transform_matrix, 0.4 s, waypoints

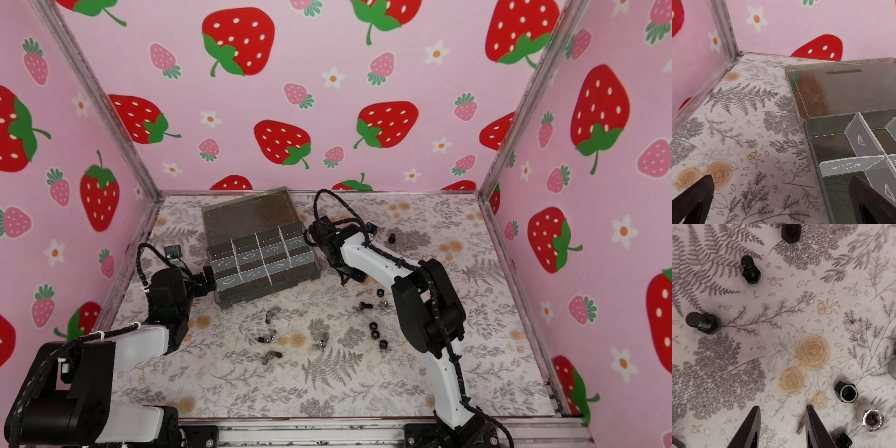R 402 -122 71, 36 -31 -88, -57 -82 6, 33. L 383 332 105, 90 20 -39, 21 -98 -2, 95. Camera -106 -53 892, 63 -1 -78, -1 -100 0
right matrix: 0.741 -0.567 0.361 0.402 -0.476 -0.822 -0.313 -0.122 0.474 0.059 -0.878 0.071; gripper: 0.033
left matrix: 0.390 0.207 0.897 0.383 0.062 -0.978 0.199 0.332 0.919 -0.022 -0.394 0.105; gripper: 0.095

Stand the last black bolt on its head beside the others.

right matrix: 0.386 -0.922 0.036 0.351 -0.922 -0.387 -0.022 -0.131 0.035 -0.025 -0.999 0.083
left matrix: 0.390 0.207 0.897 0.383 0.061 -0.978 0.199 0.332 0.919 -0.022 -0.394 0.106
